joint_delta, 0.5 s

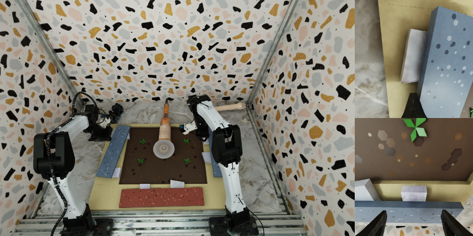R joints 16 133 121 -83 12 -72, 423 -215 94, -2 -23 -97, 100 -2 -2, 73. L joints 4 115 84 -49 14 2, 419 297 62, 19 -22 -96, 0 -97 23, 0. Camera -125 -61 897, 64 -2 -77, -2 -100 1

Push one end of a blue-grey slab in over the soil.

R500500500500500500501 L503502501494506504500
